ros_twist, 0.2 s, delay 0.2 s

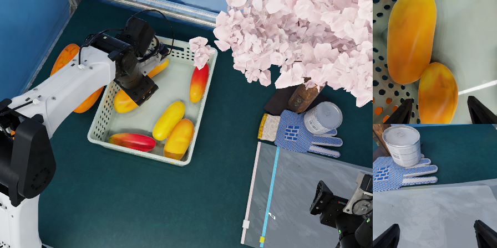R 371 -309 59, 81 1 -59, 1 -100 -1, 92. L 483 251 60, 24 7 -97, -44 -88 -17, 72. Camera 161 6 762, 35 11 -93, 31 -95 0

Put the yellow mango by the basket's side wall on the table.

right_twist: {linear: {x: 0.000, y: 0.000, z: 0.000}, angular: {x: 0.00, y: 0.00, z: 0.00}}
right_gripper: {position: 0.092}
left_twist: {linear: {x: -0.017, y: 0.000, z: -0.021}, angular: {x: 0.01, y: 0.07, z: 0.00}}
left_gripper: {position: 0.068}
